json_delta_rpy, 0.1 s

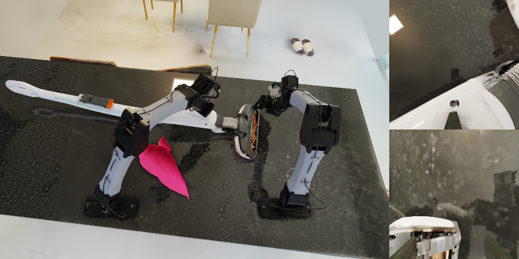R 458 -308 54, 35 39 -85, -8 -89 -44, 70. L 413 -36 113, 37 -34 -86, -68 -73 -1, 0. Camera -198 28 989, 50 -1 -87, 0 -100 1

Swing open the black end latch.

{"right": {"position": {"x": -0.1, "y": -2.1, "z": -1.4}, "rotation": {"roll": 0.1, "pitch": 0.1, "yaw": -0.1}, "grip": 0.75}}
